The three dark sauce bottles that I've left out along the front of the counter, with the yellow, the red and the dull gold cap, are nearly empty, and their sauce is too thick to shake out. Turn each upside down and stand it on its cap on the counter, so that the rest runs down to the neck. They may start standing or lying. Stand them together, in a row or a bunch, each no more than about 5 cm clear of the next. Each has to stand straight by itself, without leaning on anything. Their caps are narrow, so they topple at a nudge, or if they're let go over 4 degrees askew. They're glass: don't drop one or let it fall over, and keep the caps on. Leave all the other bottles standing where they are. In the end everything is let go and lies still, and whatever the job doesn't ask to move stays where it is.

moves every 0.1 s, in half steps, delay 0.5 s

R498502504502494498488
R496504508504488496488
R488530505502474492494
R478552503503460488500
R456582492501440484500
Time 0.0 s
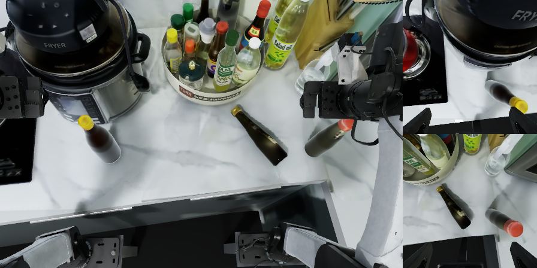C568 R569627321499591542600500501095 L420622316498587549600499505094

R438596489505428482500
R433612487505418486500
R434620491504414490500
R470620507504430498500
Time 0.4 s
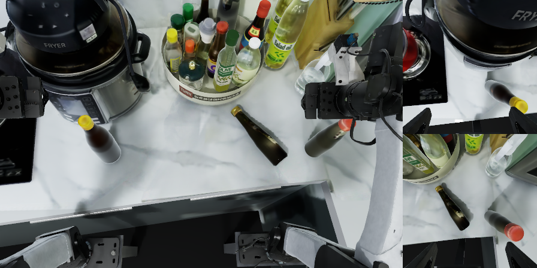C568 R568632321499591540600497509083 L420622316498587549600499505094

R497616518502444506500
R509592522500466508500
R511576519498484508500
R496546508498490506500
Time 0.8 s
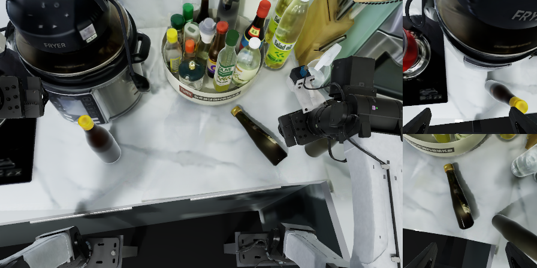C568 R559653316491594533590493544083 L420622316498587549600499505094

R490526496498496506500
R488512493498496506500
R490506492498496506500
R490504494498498506500
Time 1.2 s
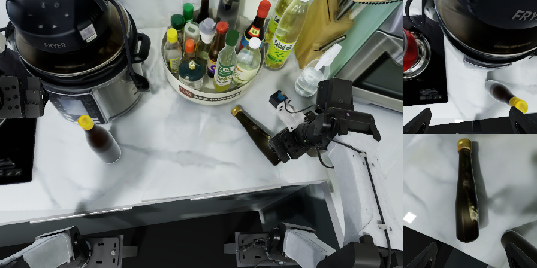C568 R561671317484595526580497560083 L420622316498587549600499505094

R490502492498496506500
R488504491496496506500
R488504491496498506500
R490504490496498506500
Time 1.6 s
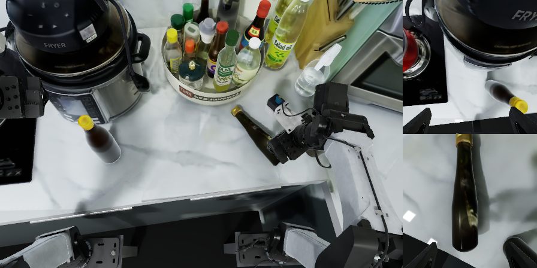C568 R561674317484595526580497561083 L420622316498587549600499505094

R492504490496498504500
R496504492
R496502494
hold
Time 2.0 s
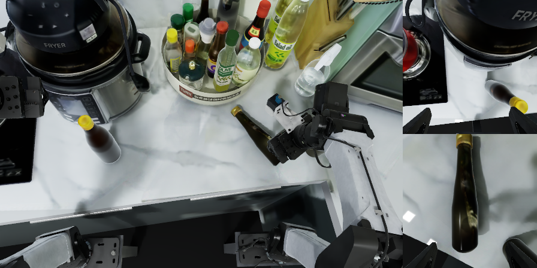C568 R560674317483595526579497561083 L420622316498587549600499505094

hold
hold
hold
hold
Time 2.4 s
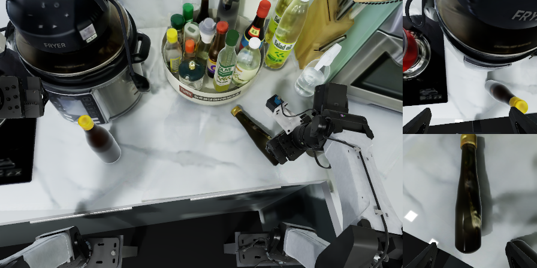C568 R559675316481595525579499562083 L420622316498587549600499505094

R501502514506502500500
R499504528514504499500
R494530540514504499500
R490552548516504499500
R486572545512504499500
R484578541508504498500
R488562536508504498500
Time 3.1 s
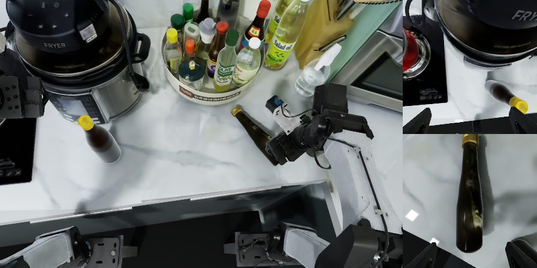C568 R559675316481595525579499562083 L420622316498587549600499505094

R493550530506504498500
R497528520506504498500
R499516514504502498500
R501504512
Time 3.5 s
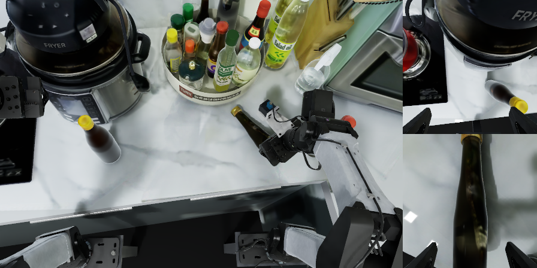C568 R556687318480595524578501562083 L420622316498587549600499505094

R501500512
R502500510
R502500508
R502500508
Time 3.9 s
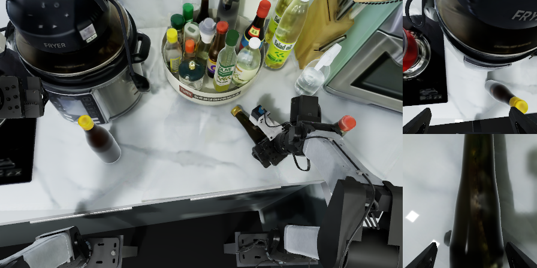C568 R555695319479595523578502562083 L420622316498587549600499505094

R502500508
R502500508502502498460
R502500504500502498460
R504500502500502498466
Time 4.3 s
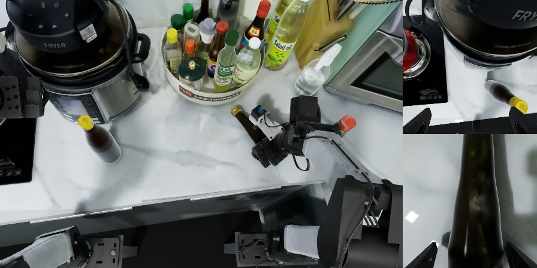C568 R555695320479595524578502562083 L420622316498587549600499505094

R502498502500502498486
R502500500500502498487
R502498500500502498487
R502486506504498498490
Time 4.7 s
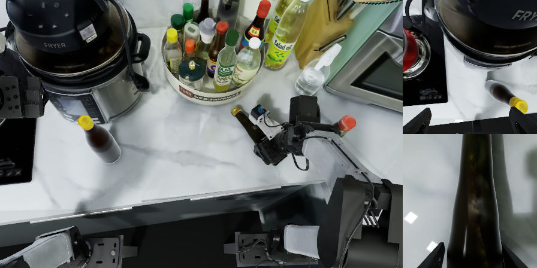C568 R555695320479595525578501562046 L420622316498587549600499505094

R499472512506494498490
R496450498507480486490
R495428486507466474490
R485410481514446459490
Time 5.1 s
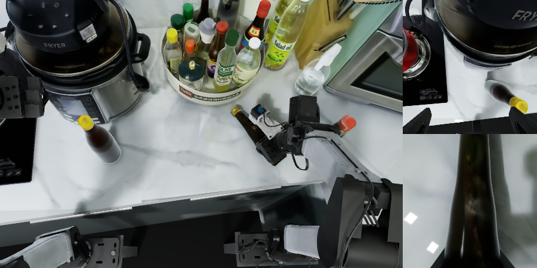C568 R555695321480595525579501562046 L420622316498587549600499505094

R479400485520432451490
R470398501524426445490
R467402511527426443490
R461404528527428439490
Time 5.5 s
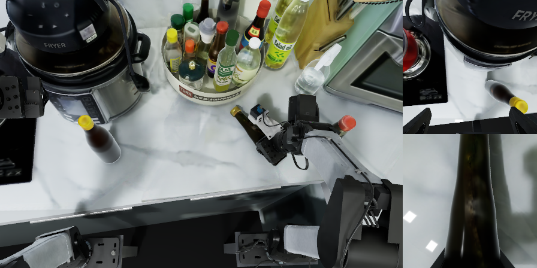C568 R554693318483596522575498566046 L420622316498587549600499505094

R456400540531432439490
R446396554533434439490
R439398561535438438490
R437404559535440434490
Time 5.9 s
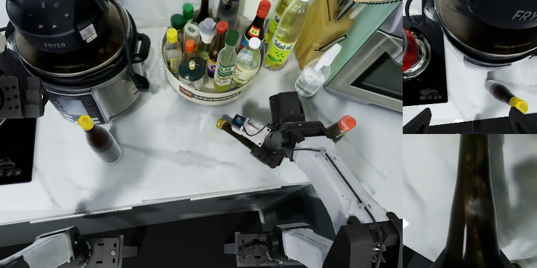C568 R548682315499597525543478588046 L420622316498587549600499505094

R437404555537442432490
R440402551537444428490
R440398549539444426490
R438400547542446422490
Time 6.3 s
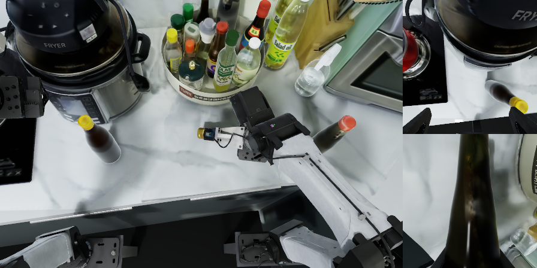C568 R536671318513592537498463593046 L420622316498587549600499505094

R436402545542448420490
R432412543542454418490
R428416543542456418490
R430428537540464422490
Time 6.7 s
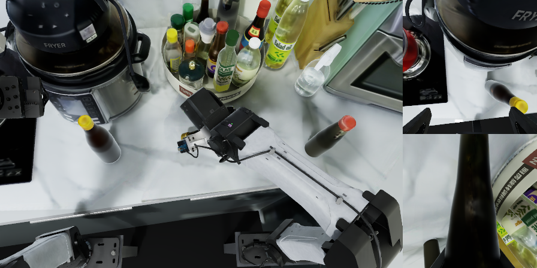C568 R522663323525580554454461580046 L420622316498587549600499505094

R432436533539468428490
R447442528535478443490
R461448522532486457490
R479446519527494473490
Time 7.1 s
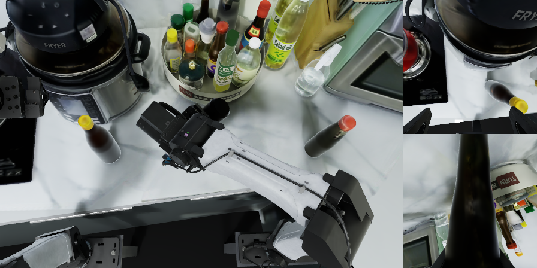C568 R508658326531563571421476556046 L420622316498587549600499505094

R491446518525498485490
R499444518522500491490
R501442518522502493490
R503444516522502493490
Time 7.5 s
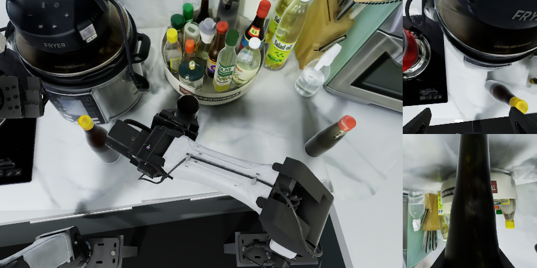C568 R497659327533548581408498539046 L420622316498587549600499505094

R503444516522502493490
R503444516522502493490
R503444516522502493490
R505448514520502495490
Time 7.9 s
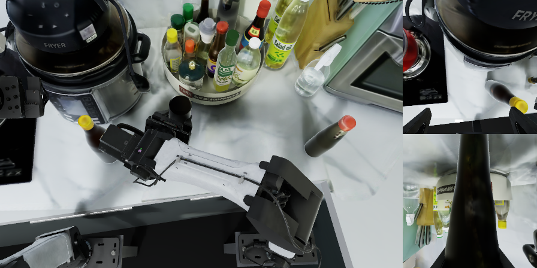C568 R495660327533546582407500537046 L420622316498587549600499505094

R505456512516502495490
R508468508512502497490
R508476504510502498490
R506484502506502500490
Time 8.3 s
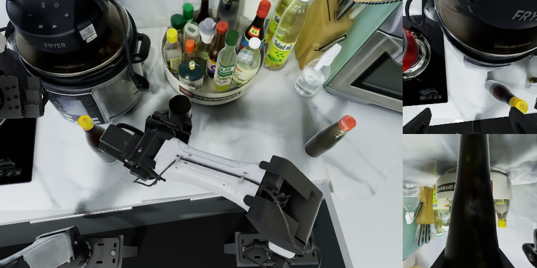C568 R495658328534544583407501537046 L420622316498587549600499505094

R504488500
R504492500
R502494500
R502494500
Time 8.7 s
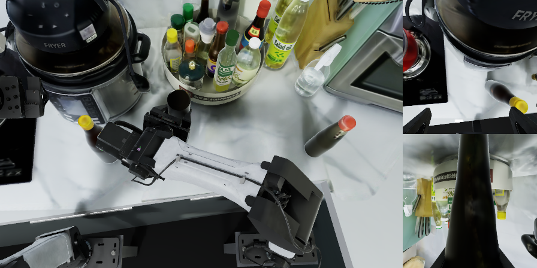C568 R495654330535538586407501537046 L420622316498587549600499505094

hold
hold
hold
hold
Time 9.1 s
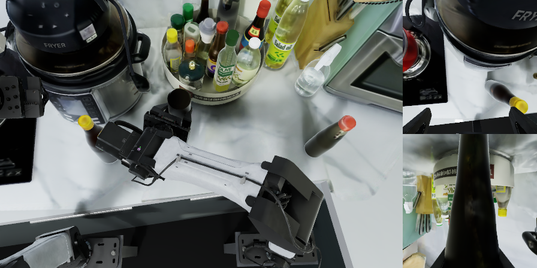C568 R496653330535537586407501538046 L420622316498587549600499505094

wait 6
R496512502500500502490
R494520502502500504490
R496538502
R498558500
R504570498498500494490
R506572496496500492490
R506564496494500490490
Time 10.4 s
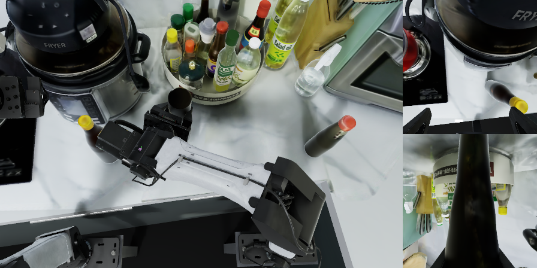C568 R495652330535537586407499538046 L420622316498587549600499505094

R508558496495500488490
R506548496494500490490
R506542496494500490490
R504538498494500490540
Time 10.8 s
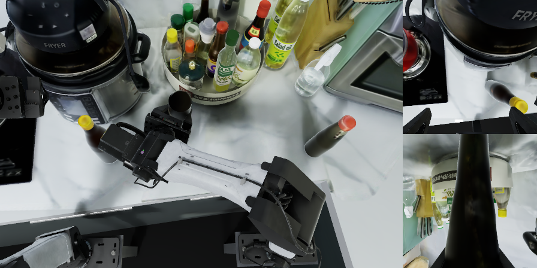C568 R495657330534536587407496538046 L420622316498587549600499505094

R506538498494500490540
R504542496492500490537
R502548494488498491511
R502550492486498491506
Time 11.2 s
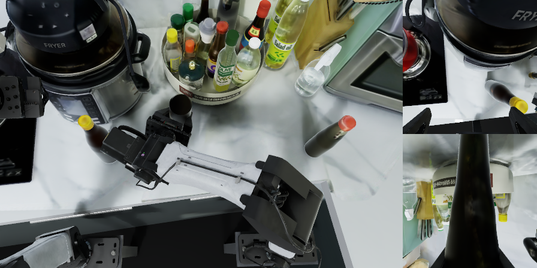C568 R496659330534536587407497538046 L420622316498587549600499505094

R504544492488498491500
R502532494490498496500
R502520496492500500500
R502512492492500500500
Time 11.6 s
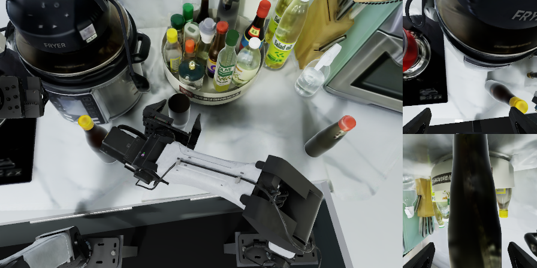C568 R496658330535533588408496539094 L420622316498587549600499505094

R507508488492502500500
R509498472494504496500
R512488460494506494500
R503466438494506494500
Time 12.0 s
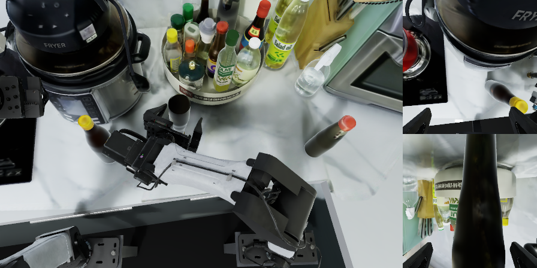C568 R496663330536535587408501538094 L420622316498587549600499505094

R497446424496506492500
R494428410496506498500
R499422400494508502500
R541434398487514515500
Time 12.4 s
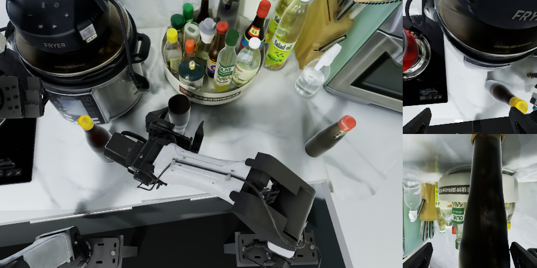C568 R498664327538537585408502540094 L420622316498587549600499505094

R581448402481518527500
R631464432479530529491
R656464461479538531491
R662478499481552523495
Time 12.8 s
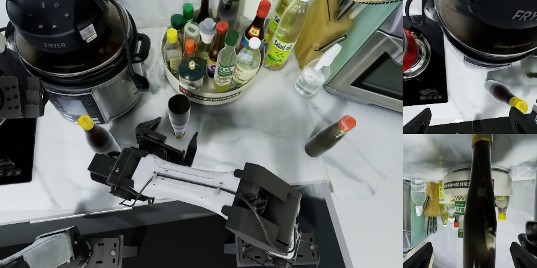C568 R492656315537539584408500540094 L420622316498587549600499505094

R663494523481558513500
R657502533484564505500
R653506533484564503500
R651502531486566501500
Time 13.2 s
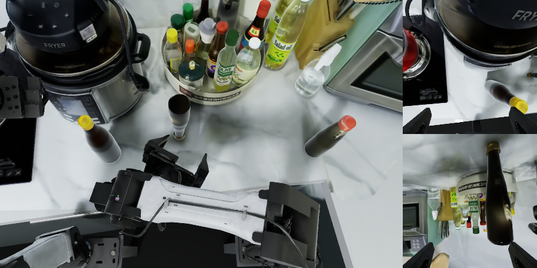C568 R505650303537551577413490549086 L420622316498587549600499505094

R651500529486566499500
R647502527486564497500
R641504526484562497500
R627510528486552497500
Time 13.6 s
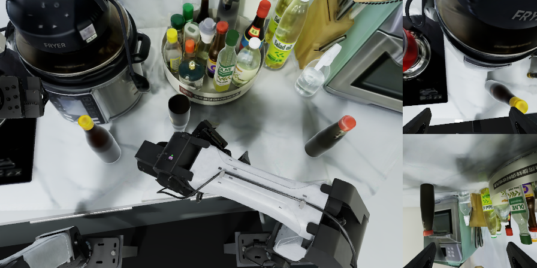C568 R530651310558559556437489577086 L420622316498587549600499505094

R617512529490544500500
R589514518492528500500
R567514513496516500500
R538508506
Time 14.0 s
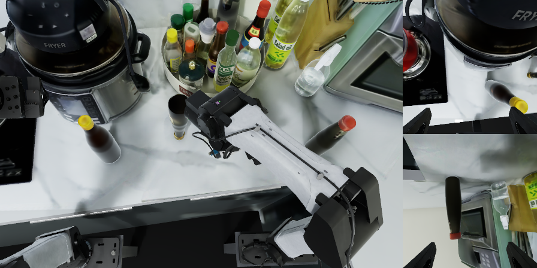C568 R556653316575562525473493596086 L420622316498587549600499505094

R520504497496500498500
R510498494496498498500
R508492494
R508490494
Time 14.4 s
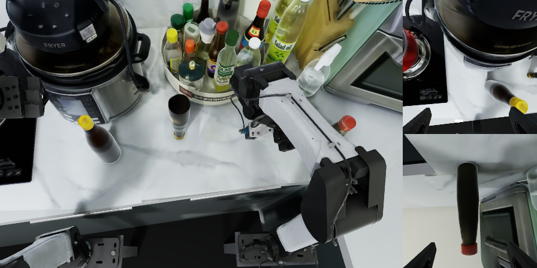C568 R574656319578562503498498600086 L420622316498587549600499505094

R508490494
R508490494
R508490494
R506490494
